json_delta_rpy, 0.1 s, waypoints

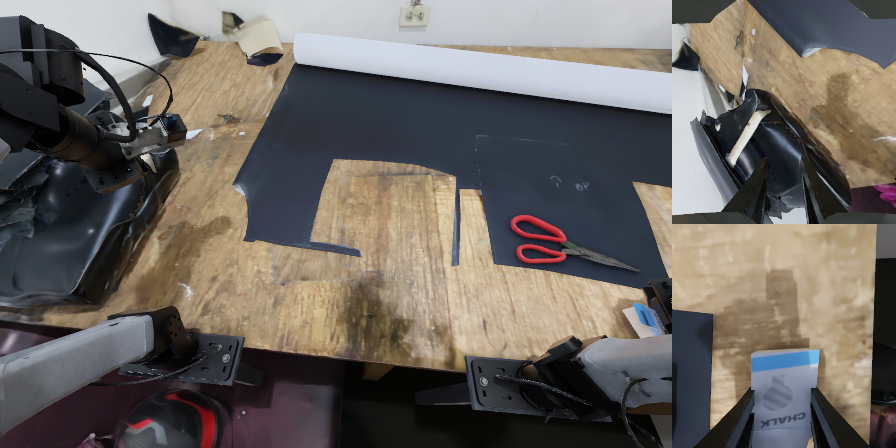R 113 -556 28, -6 -34 -94, -100 8 3, 48. L 258 388 231, 51 28 -82, -65 -49 -57, 35. Camera -54 4 553, 55 7 -83, 8 -100 -3

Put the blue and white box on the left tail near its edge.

{"right": {"position": {"x": 29.4, "y": 9.9, "z": 35.5}, "rotation": {"roll": -2.7, "pitch": -1.7, "yaw": 4.5}, "grip": 0.47}, "left": {"position": {"x": -5.2, "y": 14.9, "z": 5.7}, "rotation": {"roll": -0.1, "pitch": -0.6, "yaw": 6.3}, "grip": 0.39}}
